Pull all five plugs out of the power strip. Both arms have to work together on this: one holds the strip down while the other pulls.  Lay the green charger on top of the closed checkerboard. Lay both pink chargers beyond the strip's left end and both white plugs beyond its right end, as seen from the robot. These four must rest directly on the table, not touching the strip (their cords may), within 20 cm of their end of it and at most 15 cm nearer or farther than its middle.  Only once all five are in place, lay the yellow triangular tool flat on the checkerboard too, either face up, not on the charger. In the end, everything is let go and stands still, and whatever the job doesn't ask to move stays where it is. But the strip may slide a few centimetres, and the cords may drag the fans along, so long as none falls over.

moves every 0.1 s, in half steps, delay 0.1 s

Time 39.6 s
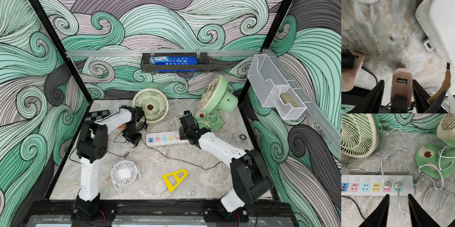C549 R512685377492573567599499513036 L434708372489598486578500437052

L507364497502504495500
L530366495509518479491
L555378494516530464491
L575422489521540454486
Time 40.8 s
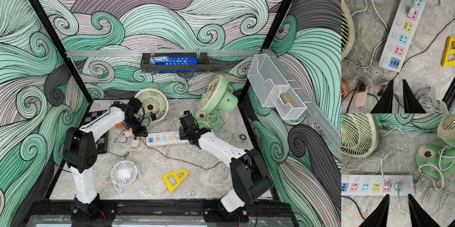C549 R512685377492574567599499513036 L460691375545589504539484409011

L632486533549554426495
L623520526543544439493
L611556522534534453500
R500522504 L583568516522524468500
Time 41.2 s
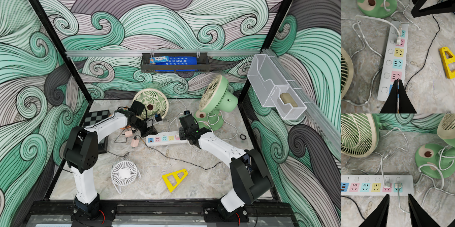C549 R512685377492574567599499513036 L475694377567574506518492402000

R497546510 L559556514517516478500
R497570514 L540526515516510481500
R498586511 L531512514515508484500
R498580511 L526516507512508487500
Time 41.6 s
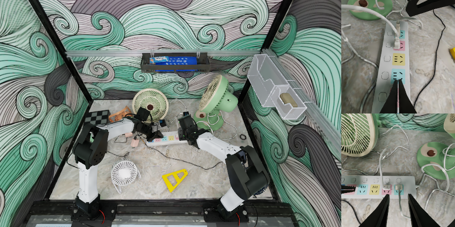C549 R511693379492575566599498513036 L480702379571570507514495401000

R497564514 L522528500507508489500
R496544519506500504500 L519532495505508492500
R500536517505500502500 L519532493503508492500
R502534516 L515530490502506495500
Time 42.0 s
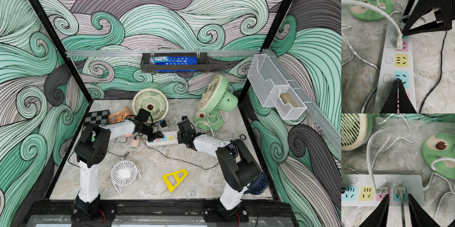C549 R510701381492574567599499513036 L480706380572569507514496401000

R503536514 L510528488500506496500
R505530507 L510524488500506496500
R504520500 L508524486
R506510498 L508526486
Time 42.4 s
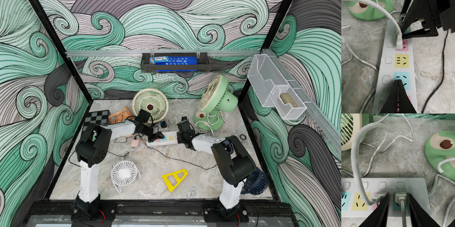C549 R510705383492574567599499512036 L481707380572569508513497401000

R507510495 L508524486
R506512493 L508524486
R508512493 L508526486
R508512493 L506524487
